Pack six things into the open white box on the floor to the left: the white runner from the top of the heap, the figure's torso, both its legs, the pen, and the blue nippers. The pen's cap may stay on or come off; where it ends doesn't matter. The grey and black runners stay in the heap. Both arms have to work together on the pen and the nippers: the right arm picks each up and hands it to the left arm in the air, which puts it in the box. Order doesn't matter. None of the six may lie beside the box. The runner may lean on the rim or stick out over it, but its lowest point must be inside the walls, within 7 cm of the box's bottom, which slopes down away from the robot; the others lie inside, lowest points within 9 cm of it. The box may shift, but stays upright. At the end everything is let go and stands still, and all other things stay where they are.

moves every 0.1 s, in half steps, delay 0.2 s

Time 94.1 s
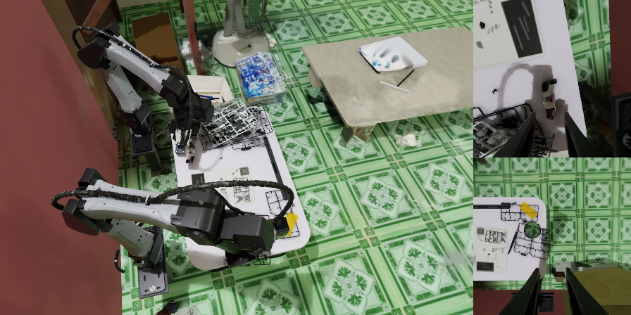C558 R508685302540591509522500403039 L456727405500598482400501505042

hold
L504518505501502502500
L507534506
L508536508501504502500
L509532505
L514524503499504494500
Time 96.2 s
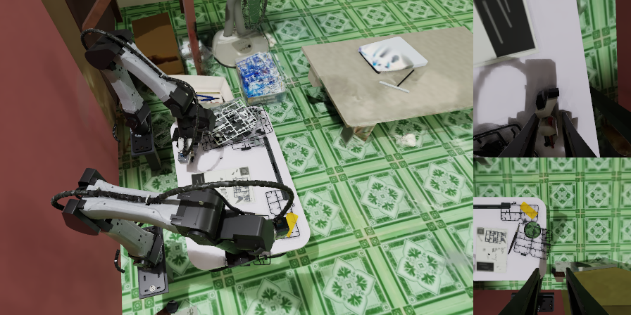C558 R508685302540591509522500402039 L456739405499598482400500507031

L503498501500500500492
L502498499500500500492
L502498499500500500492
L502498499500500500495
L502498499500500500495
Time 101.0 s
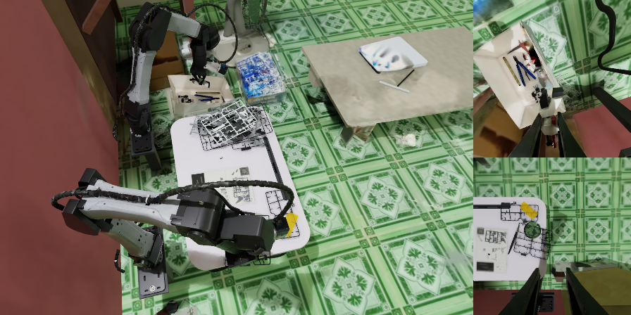C558 R508685302540591509522500402039 L461744504496600493490493401022

L486556578511458511500
L487562575511458511500
L483568566511458511500
L484572564511458511500
L484578555508468509500
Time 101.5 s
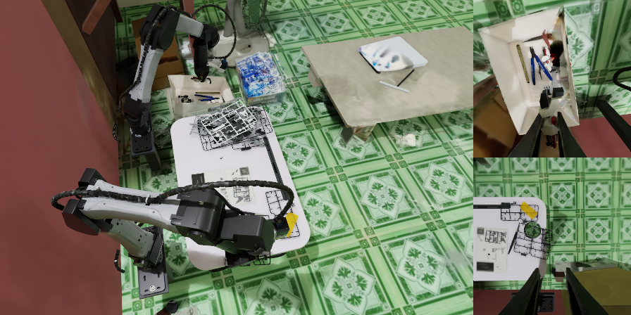C558 R508685302540591509522500402039 L460756518494600495514496401022

L485582550508478508500
L485586541508486508500
L485588535509492507500
L488562527509494505500
L490556522509496505500
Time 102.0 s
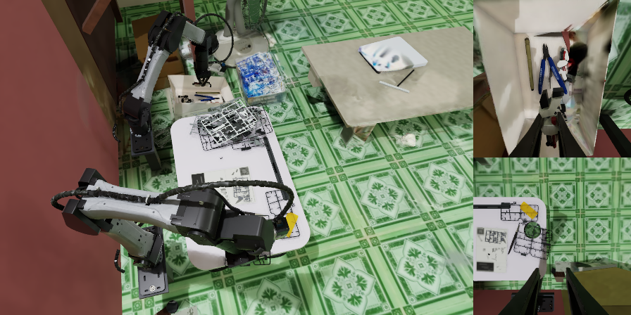C558 R508685302540591509522500402039 L458772525492600494526496404022

L491550524511496504500
L492554521511498504500
L488546514507498506500
L488540512507498506500
L488534514507498506500
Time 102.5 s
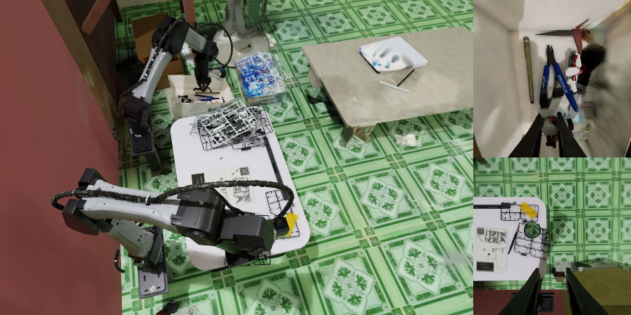C558 R508685302540591509522500402039 L457782527493600495527497404022

L489532515507498506500
L488532514507498506500
L487530510507498506500
L486526508505498507500
L486526508505498507500
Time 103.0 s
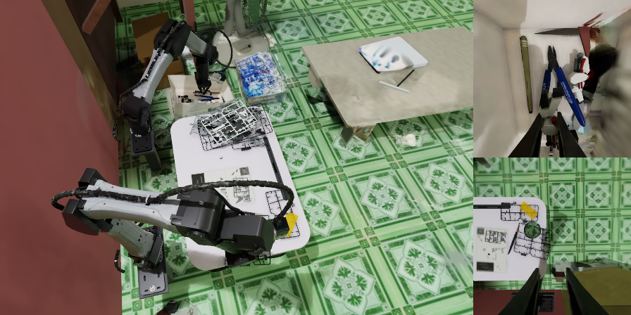C558 R508685302540591509522500402039 L457786527493600495527497404022

L487528506505498507500
L487524506505498507500
L487518506505498507521
L487512506505498507521
L487512506505498507513
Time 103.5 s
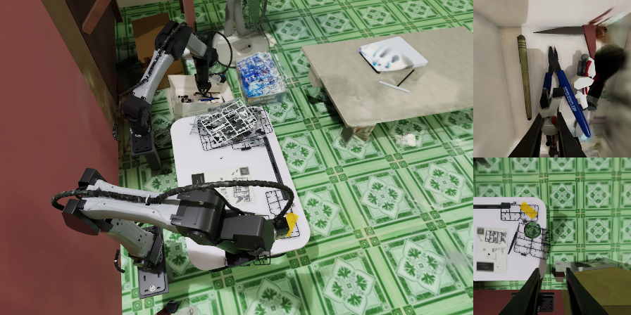C558 R508685302540591509522500402039 L457789528493600496528498404025

L486512504503498507500
L486512504503498507500
L488510503502498506500
L493506503
L495502504
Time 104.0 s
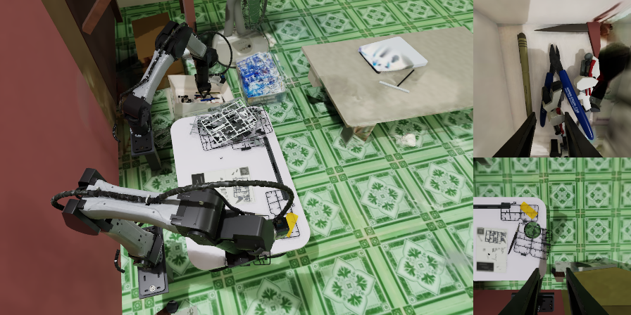C558 R508685302540591509522500403039 L456790528491600497528499404042

hold
hold
hold
hold
hold
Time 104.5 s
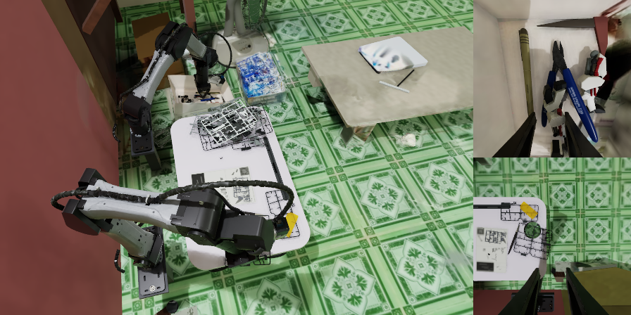C558 R508685302540591509522500403039 L456790528490600498528500404042

L503466497
L505432496
L507386491
L512342488
L517360495
L519360479
L517368447
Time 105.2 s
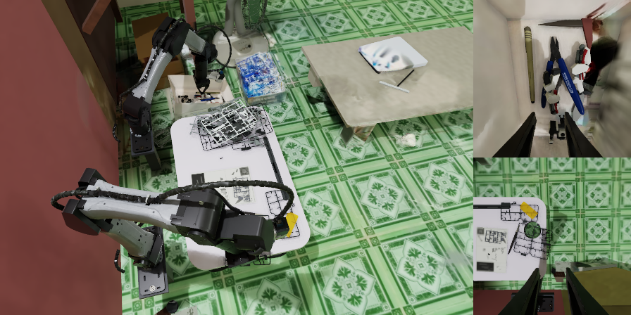C558 R508685302540591509522500403039 L456776529491600499530501404042

L517366417493504503500
L522356410
L523368412
L518386410
L513406408
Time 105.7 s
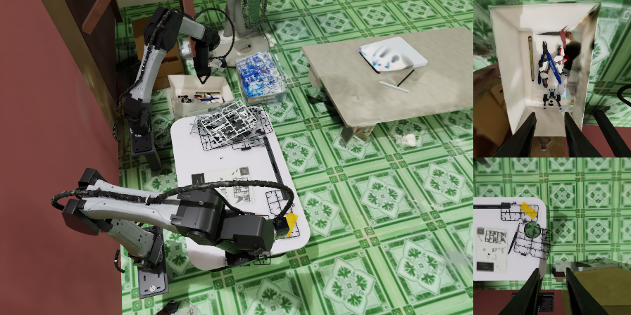C558 R508685302540591509522500403039 L460754519491600499528502404042

L510416407
L513418408
L513418409
L512416410505504496495
L509418409509512496495
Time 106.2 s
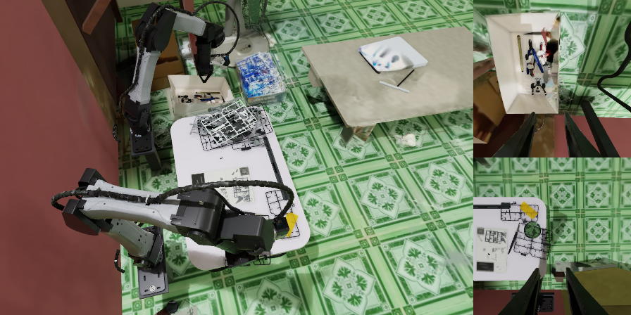C558 R508685302540591509522500403039 L463740504489599499527502404042

L510418411515522496500
L512420416521530493500
L509426420525534493500
L506430423527534493500
L509434429529536492500
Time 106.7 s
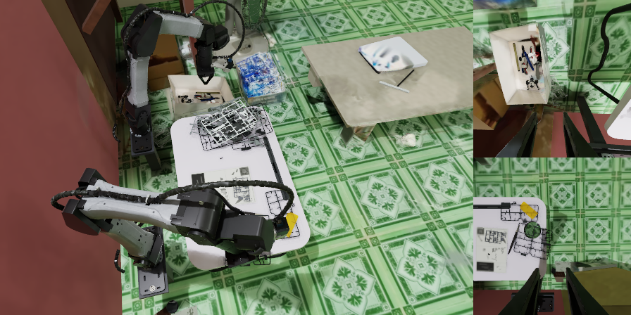C558 R508685302540591509522500403039 L467727487493599508513509401037

L509438431531536491500
L509444429531536491495
L508446427531536491495
L505450426531536491500
L503454427533534490500
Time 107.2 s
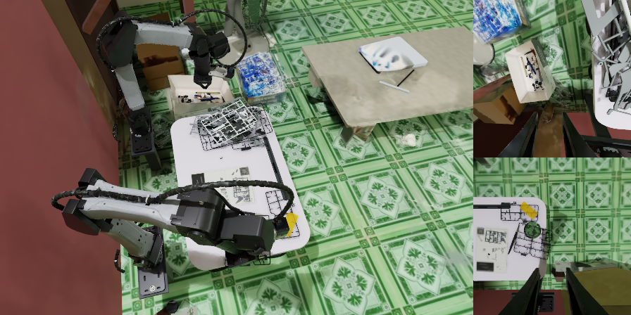C558 R508685302540591509522500403039 L469717471501597526489526404033

L498458425533532490500
L498462425532532488500
L496466425533528486495
L495470428532524482495
L493472429534520477500
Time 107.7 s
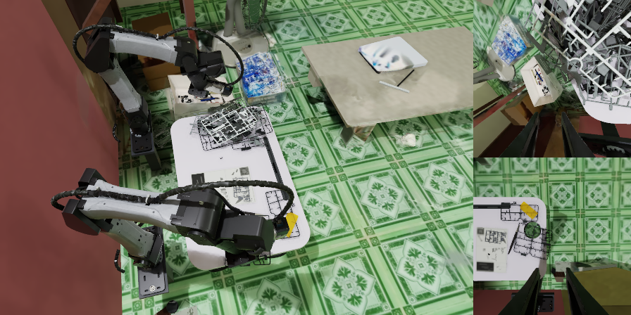C558 R508685302540591509522500403039 L471712455514591539468541415032

L493474429534518472500
L493474429534516468500
L495474433533514466500
L496474434533512464500
L497474436534512463500
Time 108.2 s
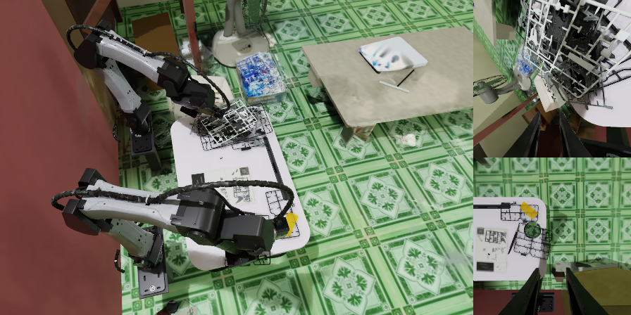C558 R508685302540591509522500403039 L471709436533580550456560433028

L497480436535512465500
L495480437535512465500
L497480438534514463500
L500478435532516462500
L508492438530518459500
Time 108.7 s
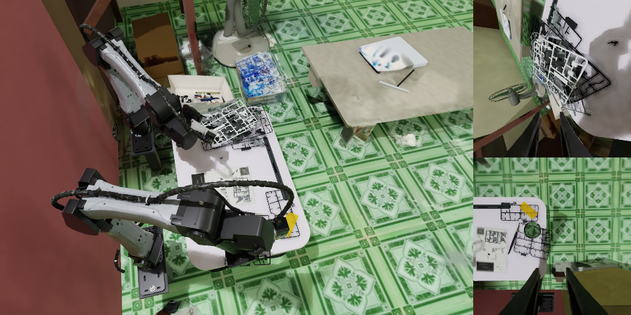C558 R508685302540591509522500403039 L470709417554560558459580456028

L510506441528520460500
L513524464525518463500
L511530480519516468500
L511528491514514472500
L510510493508510477500
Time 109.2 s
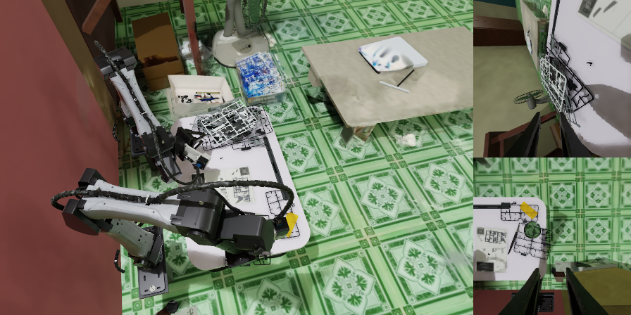C558 R508685302540591509522500403039 L471715406569541560467591476028

L509508492503508481500
L507508495500506485500
L504512498502506488500
L503512501503506492500
L503508501503506492500
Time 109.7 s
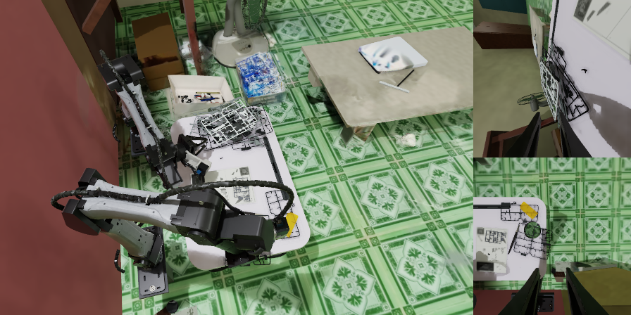C558 R508685302540591509522500403039 L472722406574533559474594480028

L503506501504506494500
L502506499507506495500
L503508501507504495500
L501502502507504497500
L499496503507504497500
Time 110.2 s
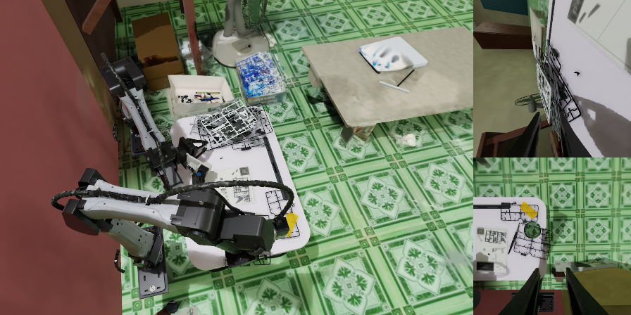C558 R508685302540591509522500403039 L472726405575533558475594478028

L500490504507504495500
L498488505507504497500
L498488505507504497500
L498488505507504497500
L498490505506504498500
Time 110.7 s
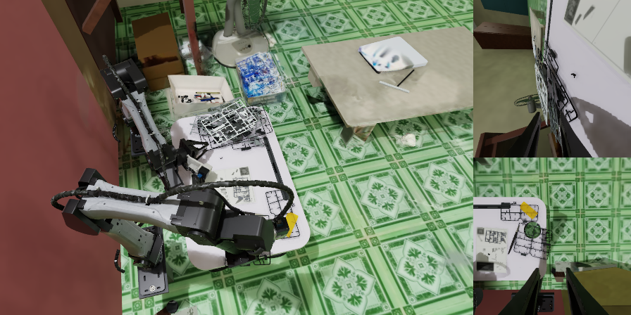C558 R508685302540591509522500403039 L473726405575532558476595479028

L499490503
L500492500
L503490497
L501492497
L501496497
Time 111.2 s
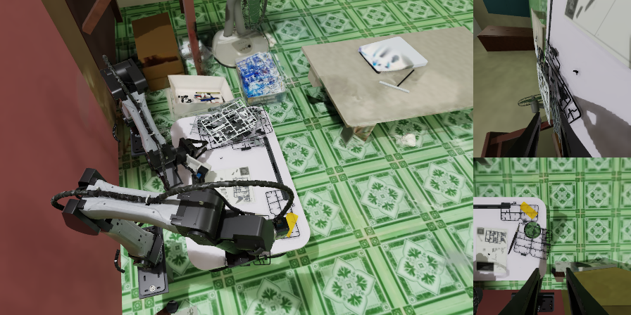C558 R508685302540591509522500403039 L472726406576530558476595483028

hold
hold
hold
L520512515
L542522532500498500500
L555522542
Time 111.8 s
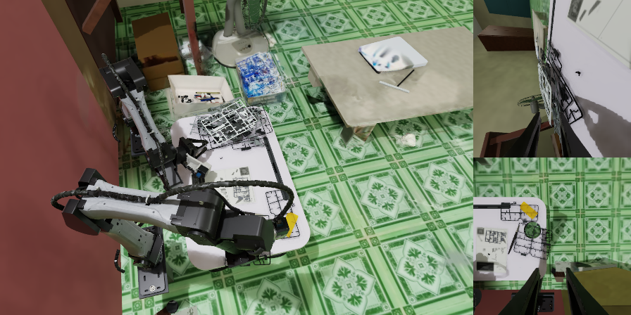C558 R508685302540591509522500403039 L473725406576530557476595482028

L566514533
L559504510498506494495
L551496498497508493495
L538494488495508493500
L525494487496506495500
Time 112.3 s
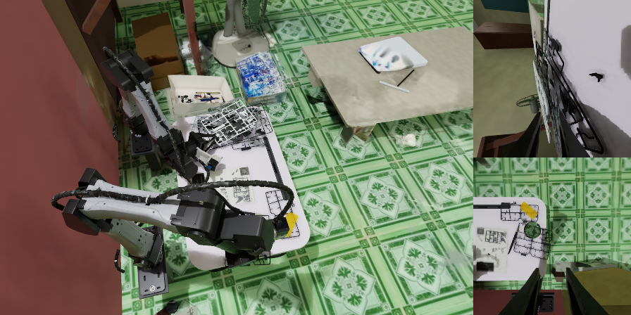C558 R508685302540591509522500403039 L481729416574530560475595484024

L517494488494504496495
L509498492495502498495
L507500495495500498492
L505502496495500498492
L505502496495500498492
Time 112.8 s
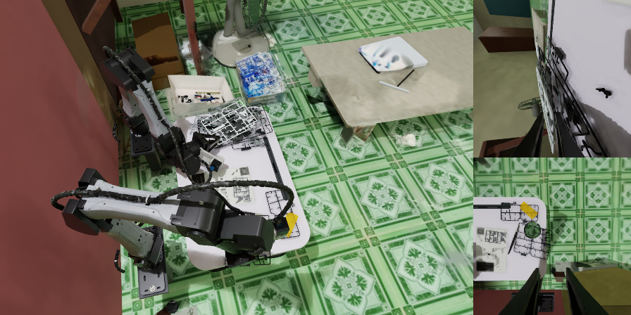C558 R508685302540591509522500402039 L483728415576529558476596484018

L506502498496500500495
L504502498
L502504499
L501504497
L501504497
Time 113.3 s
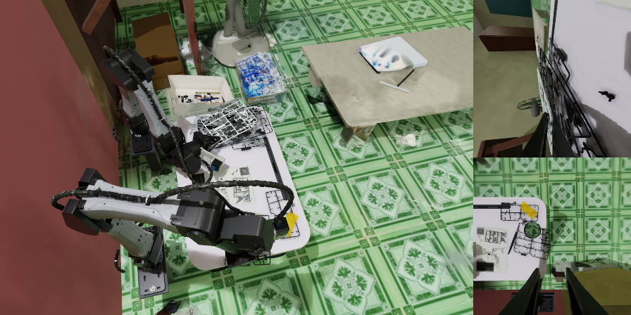C558 R508685302540591509522500402039 L484728415576528558477596483008

L501488497498502501495
L501474497498502501495
L502444499499502503495
L502428499498502505495
L500410500501502508495
L498404501503502512500
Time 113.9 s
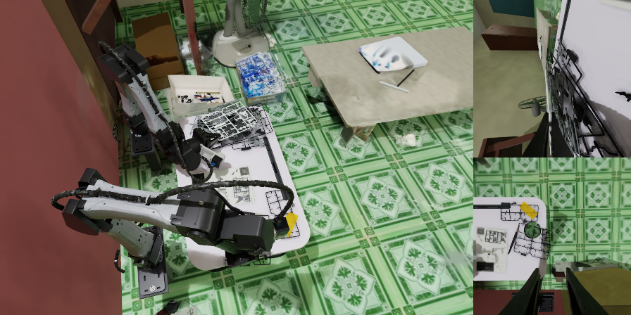C558 R508685302540591509522500402039 L484721414577527558481596481005

L494434507509500511500
L491470510511500511500
L488502512514500512506
L491508508510500509500
L494504507509500505500
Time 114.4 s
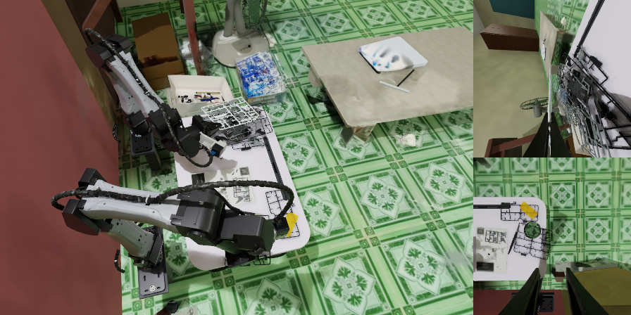C558 R508685302540591509522500402039 L485707413577529556480595478004

L496504506508500503500
L495502504506500504500
L495502504
L497502503
hold
